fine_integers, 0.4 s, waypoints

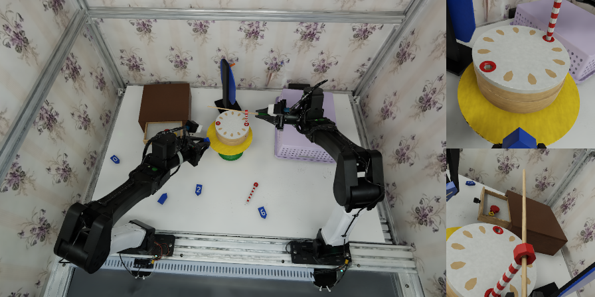R 423 -76 232, 17 97 -16, 88 -8 47, 11. L 326 112 184, 67 -64 -37, -65 -75 13, 21. Camera -140 16 950, 50 3 -86, 5 -100 -1
42335,-7644,23224,-11971,-16485,-15629,1111,32567,11226,18435,21498,-6921,13845,2115

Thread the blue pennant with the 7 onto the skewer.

42290,-7864,22442,-12042,-16042,-15709,0,34721,11005,21990,18807,-8774,15463,1439
